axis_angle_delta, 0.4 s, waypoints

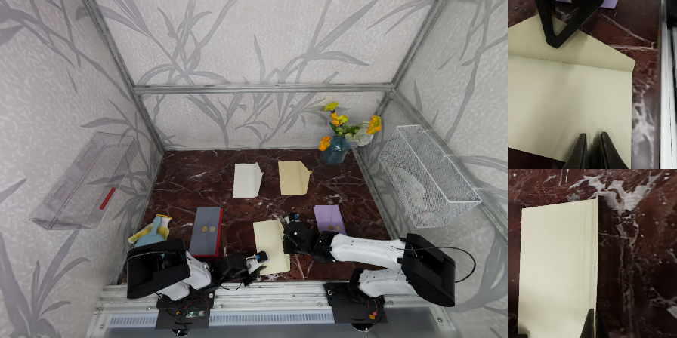R 182 -74 36, 39 34 -85, 15 -94 -31, 2. L 100 24 15, 27 -79 -55, -94 -33 0, 14. Camera -120 60 886, 63 -1 -78, -2 -100 0

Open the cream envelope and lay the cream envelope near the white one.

right position: 0.6 -0.1 0.4; rotation: 0.29 -0.94 -0.15 2.7; gripper: 0.0
left position: -0.7 1.6 -2.4; rotation: 0.94 0.33 0.00 6.3; gripper: 1.4
